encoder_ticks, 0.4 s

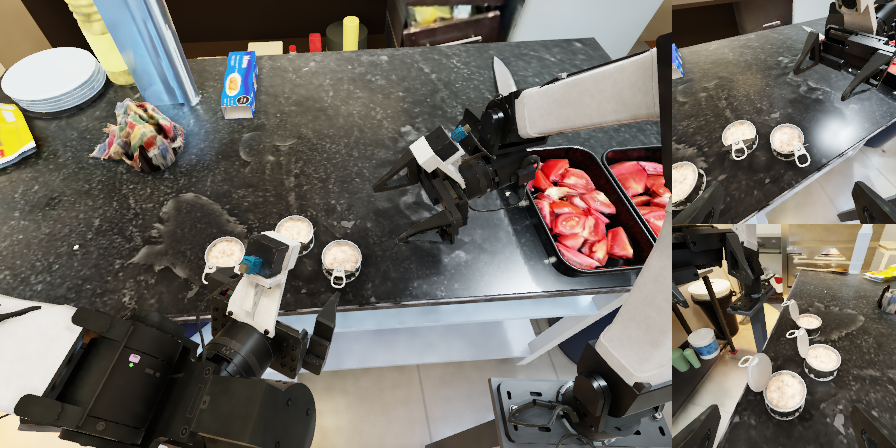R joints 16 110 63 -53 -75 -99, 242 -69 125, -32 92 -25, 95 32 -3, 93. L joints -100 69 35 -29 -63 -60, 106 54 155, 84 -37 -41, -41 -91 -1, 94. Camera -80 -1 562, 56 3 -83, 3 -100 -1
2233,3301,2763,1442,1197,917,93,905,2832,2446,1720,1333,1368,94

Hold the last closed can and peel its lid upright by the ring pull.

2231,3299,2758,1459,1193,923,95,903,2830,2445,1724,1313,1372,94
